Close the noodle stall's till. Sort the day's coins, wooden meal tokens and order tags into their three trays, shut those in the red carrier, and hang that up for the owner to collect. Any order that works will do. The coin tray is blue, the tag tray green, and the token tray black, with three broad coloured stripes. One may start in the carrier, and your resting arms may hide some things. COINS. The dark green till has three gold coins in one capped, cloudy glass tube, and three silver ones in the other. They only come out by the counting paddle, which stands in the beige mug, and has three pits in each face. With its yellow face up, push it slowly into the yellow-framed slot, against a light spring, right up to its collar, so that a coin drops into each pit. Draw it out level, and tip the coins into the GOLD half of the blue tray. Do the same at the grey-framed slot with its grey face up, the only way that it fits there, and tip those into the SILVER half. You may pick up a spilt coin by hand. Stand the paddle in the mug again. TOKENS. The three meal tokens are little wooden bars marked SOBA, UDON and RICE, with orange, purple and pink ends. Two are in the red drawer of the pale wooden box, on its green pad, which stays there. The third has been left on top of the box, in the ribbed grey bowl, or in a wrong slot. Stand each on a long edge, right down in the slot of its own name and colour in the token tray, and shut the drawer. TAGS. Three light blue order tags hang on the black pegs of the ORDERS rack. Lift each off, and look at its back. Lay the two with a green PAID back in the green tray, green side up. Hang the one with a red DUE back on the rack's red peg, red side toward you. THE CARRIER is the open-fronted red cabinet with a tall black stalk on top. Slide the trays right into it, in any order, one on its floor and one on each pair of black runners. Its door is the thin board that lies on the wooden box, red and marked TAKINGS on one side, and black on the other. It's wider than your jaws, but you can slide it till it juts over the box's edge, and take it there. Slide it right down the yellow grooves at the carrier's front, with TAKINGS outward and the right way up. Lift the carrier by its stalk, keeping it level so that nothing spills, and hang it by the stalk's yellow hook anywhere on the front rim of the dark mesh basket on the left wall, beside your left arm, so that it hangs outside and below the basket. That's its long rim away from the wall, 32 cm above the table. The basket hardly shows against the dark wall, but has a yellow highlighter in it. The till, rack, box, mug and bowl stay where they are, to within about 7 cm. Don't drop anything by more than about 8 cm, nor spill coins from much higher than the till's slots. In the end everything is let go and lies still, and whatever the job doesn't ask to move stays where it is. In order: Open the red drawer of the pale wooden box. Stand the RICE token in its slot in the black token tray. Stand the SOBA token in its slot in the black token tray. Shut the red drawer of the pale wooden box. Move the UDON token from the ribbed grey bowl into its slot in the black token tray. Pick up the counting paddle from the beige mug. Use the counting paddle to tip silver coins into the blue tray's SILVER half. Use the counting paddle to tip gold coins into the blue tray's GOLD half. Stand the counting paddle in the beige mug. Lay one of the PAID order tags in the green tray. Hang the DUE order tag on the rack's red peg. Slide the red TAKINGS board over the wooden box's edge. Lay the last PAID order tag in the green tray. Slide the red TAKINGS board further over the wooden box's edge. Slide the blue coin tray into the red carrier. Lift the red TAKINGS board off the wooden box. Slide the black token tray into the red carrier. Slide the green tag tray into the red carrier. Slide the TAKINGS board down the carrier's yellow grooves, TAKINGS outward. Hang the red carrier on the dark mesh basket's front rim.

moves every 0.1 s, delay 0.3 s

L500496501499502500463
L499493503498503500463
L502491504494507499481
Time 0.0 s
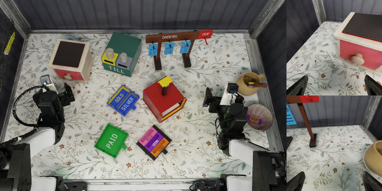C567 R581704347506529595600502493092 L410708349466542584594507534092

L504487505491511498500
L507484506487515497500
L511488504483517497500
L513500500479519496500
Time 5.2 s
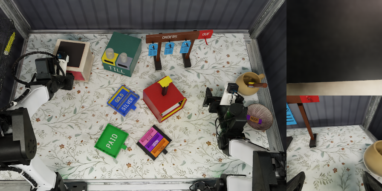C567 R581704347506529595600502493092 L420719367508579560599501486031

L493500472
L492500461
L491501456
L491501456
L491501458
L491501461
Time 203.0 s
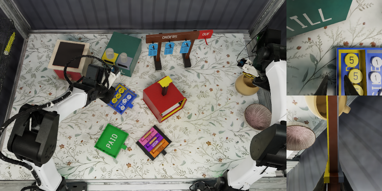C567 R622678340561579506550455574018 L468726354529586542581501442024

R509497499496496498490 L499501498
R508498499496496499490 L499501498
R509499499496496499490 L499501498
R509500499495496499490
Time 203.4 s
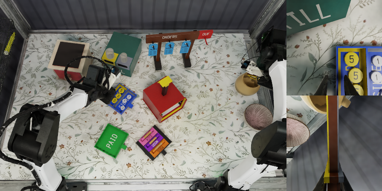C567 R626679341564577505546457578018 L467727353529586541581501442024

R508501498495497499490
R505500498496498500490
R502499498497498500490
R501498498
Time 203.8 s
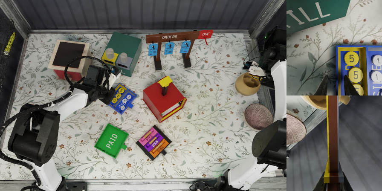C567 R629679341565576505543458580018 L467727353529587541581501442024

R501497498
R500498498
R500498498
R500498498
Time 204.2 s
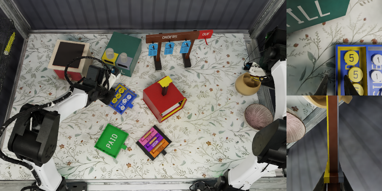C567 R630679341565576504542460581018 L467727352528587541581501442024

R500498498
R500499498
R499500498
R499501498
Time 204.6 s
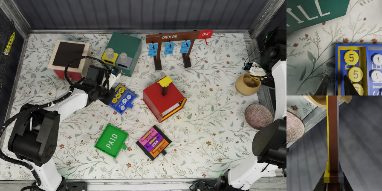C567 R630679341565575504541460582018 L467727352528587540581501442024

hold
hold
hold
R495505501499498500490 L500499500500500499476
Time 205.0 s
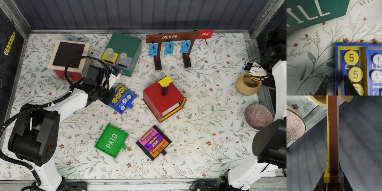C567 R630678341565576504541460582018 L467727352528587540581501442024

R491509504497495499490 L500499500500500499476
R491513509495492494490 L501499500500500499492
R493514515494489490490
R493515519495488485490
R494516521496489481490
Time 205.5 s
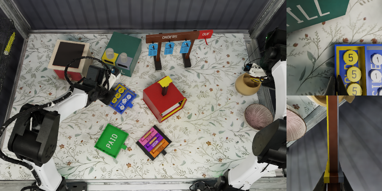C567 R630680341565576503540462583018 L467728352529587540581501441002

R491519518497493478490 L495497501500502499498
R487521516499497478490 L490496502499503498498
R486521514500499478490 L485496502499508498498
R488522512500501478490 L480495504500511499498
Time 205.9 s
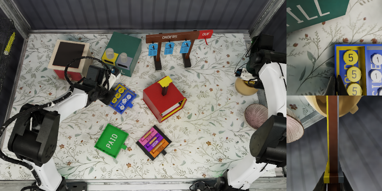C567 R627686345573568506526464590018 L467728352529587540581501441002

R492518508501502481490 L481495503501511500498
R494514505502502484490 L486495503501510501498
R495510503502502486490 L494495503501508501498
R495509502502502487490 L498495503501505501498
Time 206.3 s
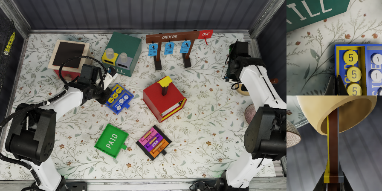C567 R621693348584553507514465593018 L463727352534586537577497436002

R494511501502501488490 L502496503502504501498
R493513500501501488490 L505498503502503501498
R494512499500501489490 L505498503502502501498
R493512500500501490490 L503498503
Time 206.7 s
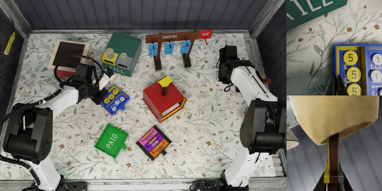C567 R620696350590544507511463592018 L461728352535587535573498432002

R495510499500501493490 L503498504502501501522
R496508498499500495490 L502498504502501501522
R496507498499500497490 L502498503502501501516
R496507498 L502498503
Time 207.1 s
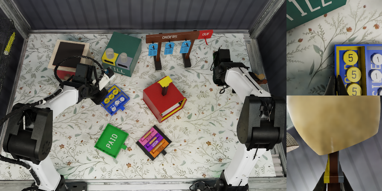C567 R618699351593536507508462592018 L461728352535587535572498431005

R496507498 L502498504
R496507498 L501498504
R500504499 L500498504
R505501500499501499490 L500498504
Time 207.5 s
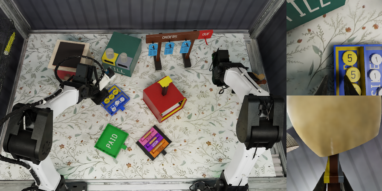C567 R618699351594535507508461592018 L461728352535587535572499430023

R505501500 L498485505501499498500
R505500500 L496471507502499497500
R503500501499500501522 L495458504502497496500
R503500501499500501521 L495448498502496495500
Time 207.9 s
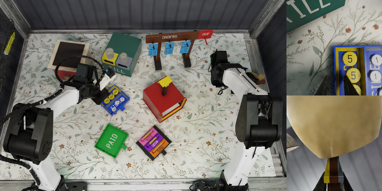C567 R618699351595532507507461592018 L461727352535587536572500430023

R503500501499500501518 L495457496501497496500
R503500501 L489460489504495493500
R503500501 L484465482506492491500
R502500501 L481470477506491490500
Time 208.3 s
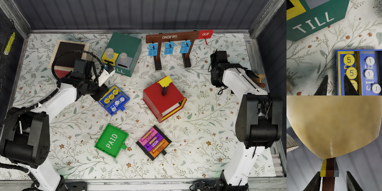C567 R618699351595532507507461592038 L461720354535586538572501430023

R495498500 L482464481510491489500
R487495500 L484459486512491488500
R482493499501499501500 L484460486512491487500
R477490497 L484457485513491487500
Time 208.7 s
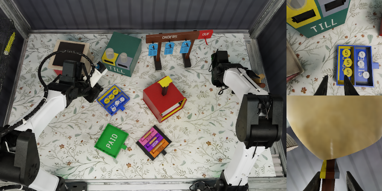C567 R619699350595532506507462592038 L456708349537580547576503435023

R473488493501500503500 L484457485514491487500
R473486492501501503500 L484459484513491487500
R475489491503503506500 L484459484513492487500
R477494491504504508500 L483459484513492487500
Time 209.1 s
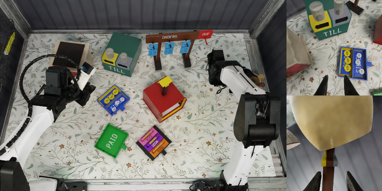C567 R614697351594532507506461592038 L451696345539570560582504442023

R479497491505506510500 L484461484513492487500
R478500493508507513516 L485461484513492487500
R477501495511508516516 L485460484513492487500
R481502494509507513509 L489470489510494490500
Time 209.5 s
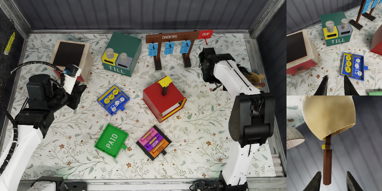C567 R608694351593536508509458590038 L446685340539558572586504450023

R480498495511507515500 L492479492508496492500
R478494496513508517500 L495487495505497493500
R473494499517508520500 L496494496502498495500
R470493502519509521500 L497495497502499496500
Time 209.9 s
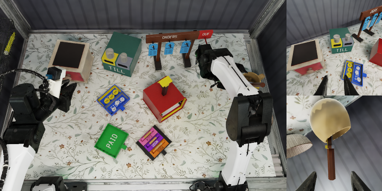C567 R602693351588548507521450584054 L440671336537542583591503458023

R469493501520509522500 L499496498502500496500
R468490502521510523500 L499497498502500497500
R469491499521510524500 L499497498502500497500
R469493499521511524500 L499498498501499497500
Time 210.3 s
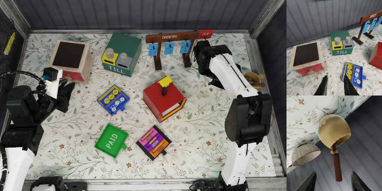C567 R595695352579561508535445576054 L439670335536539584592501460023

R468493500521511524500 L499498498
R467494500520510524500 L500498499
R467495501520510524500
R467494502520510524500
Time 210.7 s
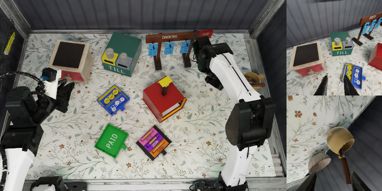C567 R587695353566574512552442563054 L439669335537538585592500460023

R467493504521511524500
R466492505521511524500
R465492506522510525500
R465491508522510525500
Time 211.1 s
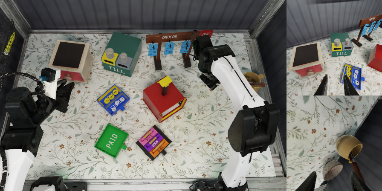C567 R580696353552583519568446549054 L439669335537537585592499460023

R464489512522510526500
R462486517522510526500
R459485525520509527500
R457483531519508527500
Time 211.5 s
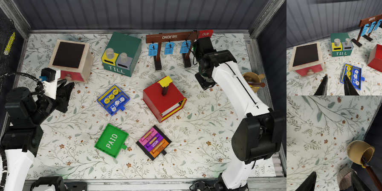C567 R572697354538588528582454534054 L439669335537537585592499460023

R464483528516506522500
R463480533514505522500
R462482535512504521500
R462484536511503521500
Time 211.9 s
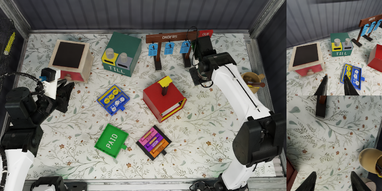C567 R564697359524589537591466523054 L439669335537537585592499460023

R470488525509502516500
R475488521508502514500
R478487521507502513500
R478485524508502513500
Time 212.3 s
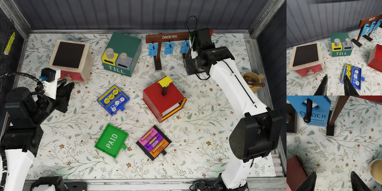C567 R556693369510588547597480516054 L439669335537537585592499460023

R480486523507502512500
R482487519506501511500
R484488517506501510500
R487489512506501508500
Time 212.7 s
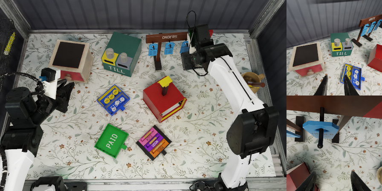C567 R552692373505587549598487514054 L439669335537537585592499460023

R488489513506501507500
R490488514506502507500
R490488516506502507500
R490488516506502507500
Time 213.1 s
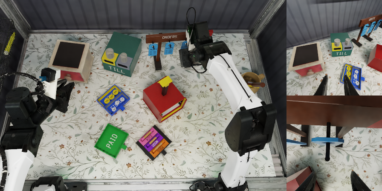C567 R550691376500586551599492513054 L439669335537537585592499460023

R491489513505501507500
R492489510505501506500
R493490509505501505500
R494489509505501505500
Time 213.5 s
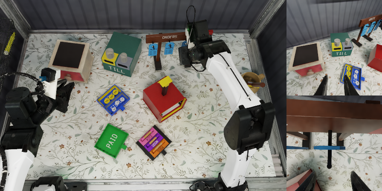C567 R549691378499585552599494512054 L439669335537537585592499460023

R494490508505501505500
R495491507504501504500
R496492505503501503500
R498494503
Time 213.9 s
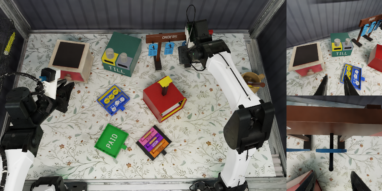C567 R548691379498585553599495512054 L439669335537537585592499461023

R499497501
hold
hold
hold
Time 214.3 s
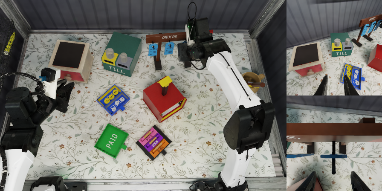C567 R547688381495583556599498511054 L439669335537537585592499461023

R503503503
R506505507500501500500
R507507513
R506510518500502500500
R503511517499501500500
R501512513497500499500
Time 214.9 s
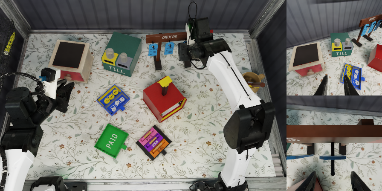C567 R547689382495583556599499510054 L439669335537537585592499461023

R500509509
R500506507
R501506501497499499500
R502506498497499499500
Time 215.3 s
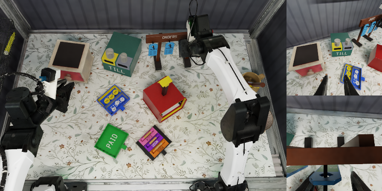C567 R548691388496582557600499508054 L439669335537537585592499461023

R497506497498498499500
R492505497499498499500
R492505497499498499495
R495505498499498499495
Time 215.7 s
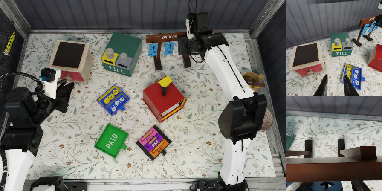C567 R548691390496582557600500509054 L439669335537537585592499461023

R495505498499499499494
R496505498499499499494
R496505498499499499494
R497505498499499499494
R498505499499499499494
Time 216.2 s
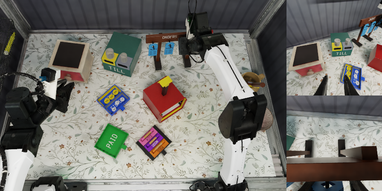C567 R547691390495582557600500509047 L439669335537537585592499461023

R499505499499499499494
R500505499499499500494
R500505499499500500494
R501505499498500499494
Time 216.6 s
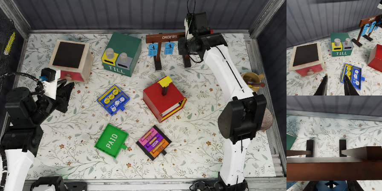C567 R547691390495582557600500509039 L439669335537537585592499461023

R501504498498500499495
R501504498498500499507
R506502493497500499500
R511500487496501498500
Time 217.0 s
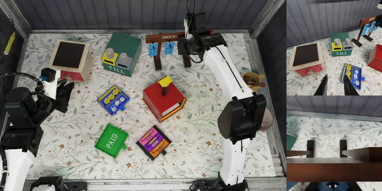C567 R546691390494582557600500510036 L439669335537537585592499461023

R508498484497501498500
R503496482499500499500
R504495477497500498500
R506493474496501497500
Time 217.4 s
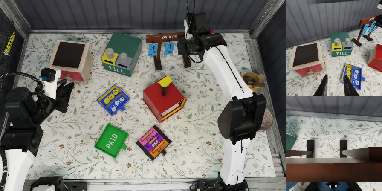C567 R546691390494582557600500510036 L439669335537537585592499461023

R508492473495501497500
R509490474495501497500
R507486473496501498500
R506482471497501499500
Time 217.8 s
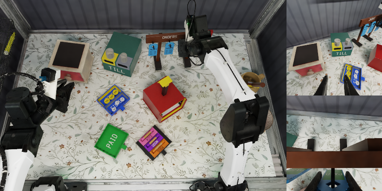C567 R546691387494581558599500510036 L439669335537537585592499461023

R505478471
R504475472500500500500
R504478478
R502479486
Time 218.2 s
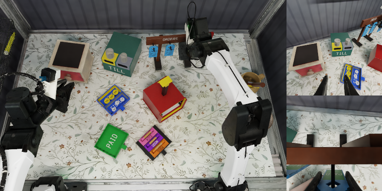C567 R547690383495583556599499510036 L439669335537537585592499461023

R501477493503501501500
R501477495504501501500
R500477496504501502500
R500476497505501502500
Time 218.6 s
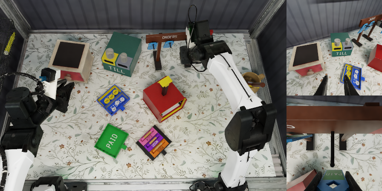C567 R548690378495585553599499511036 L439669335537537585592499461023

R500477497505501502500
R500482499504501501500
R500491500
hold
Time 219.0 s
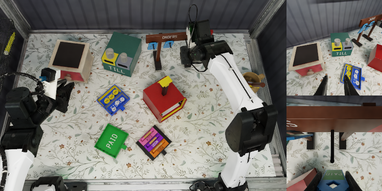C567 R548689377495585553599499511036 L439669335537537585592499461023

R501502502
R501502502
R500502502
R500502502
